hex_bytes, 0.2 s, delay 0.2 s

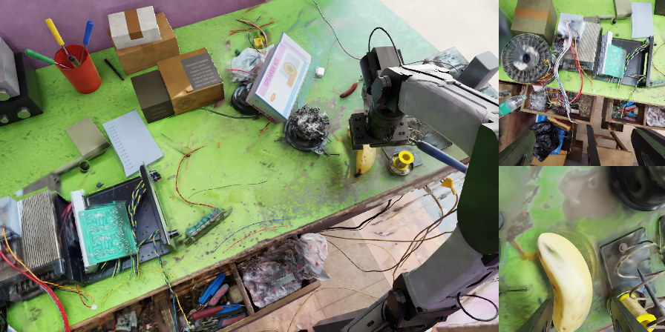R 266 650 386, 16 97 18, 99 -17 2, 57. L -294 386 -9, -29 86 43, 84 1 54, 92. Camera 701, 0 89 45, 100 0 0

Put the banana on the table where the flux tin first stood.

7F680280480080080065F800800800800800800000
